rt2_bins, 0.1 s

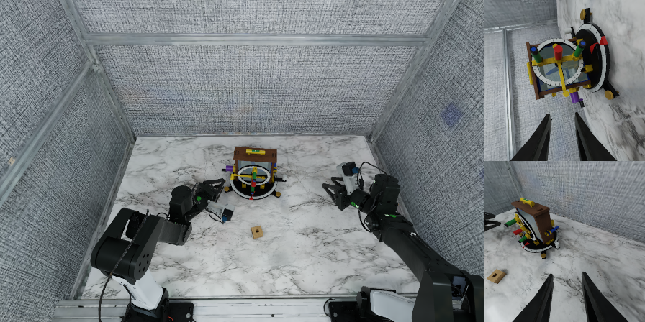R 357 -239 179, 77 52 -37, 56 -83 0, 39. L 385 130 132, 76 -63 -16, -4 21 -98, 35. Camera -119 60 885, 63 0 -78, -1 -100 0

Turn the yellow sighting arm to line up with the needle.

0 128 128 128 128 128 128 148 131 125 125 128 128 128 164
